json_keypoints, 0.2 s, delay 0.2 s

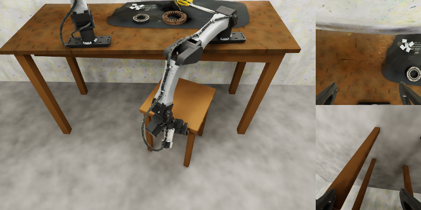R -284 -93 -334, 11 -38 -92, 42 85 -30, 93. L 273 355 312, 46 -2 -89, 2 -100 3, 93. Camera -881 0 539, 67 0 -75, -2 -100 -2
{"right": {"points": [-298.2, -47.0, -224.4, -308.4, -141.0, -317.4, -260.5, -44.5, -351.5]}, "left": {"points": [217.7, 356.6, 418.7, 274.3, 298.3, 313.9, 272.5, 411.3, 311.0]}}

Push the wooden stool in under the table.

{"right": {"points": [-280.4, -98.1, -231.6, -271.0, -202.3, -313.2, -239.7, -103.3, -357.8]}, "left": {"points": [217.6, 356.6, 418.7, 274.3, 298.2, 313.9, 272.5, 411.3, 311.0]}}
